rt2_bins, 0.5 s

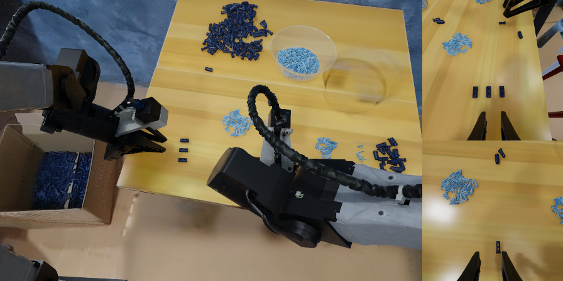R 241 -33 46, 64 -4 -77, -4 -100 1, 26. L 278 171 46, 0 -78 -62, -100 1 0, 19. Camera 37 58 557, 44 3 -90, 4 -100 -1

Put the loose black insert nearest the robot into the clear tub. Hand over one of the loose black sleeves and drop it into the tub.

0 128 128 128 128 128 128 186 128 128 128 128 128 128 205
